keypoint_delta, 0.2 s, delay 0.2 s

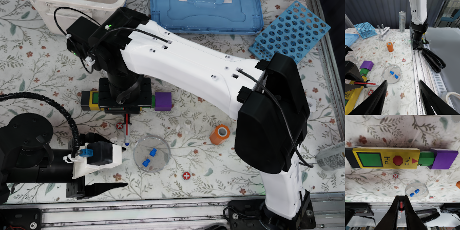R -33 606 226, 1 99 -12, 100 0 6, 12. L -38 555 97, 89 45 7, 8 -1 -100, 62. Camera 694, 11 93 35, 99 -11 0

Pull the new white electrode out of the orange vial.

R446526492508499490484500489 L500499500502499496501498505
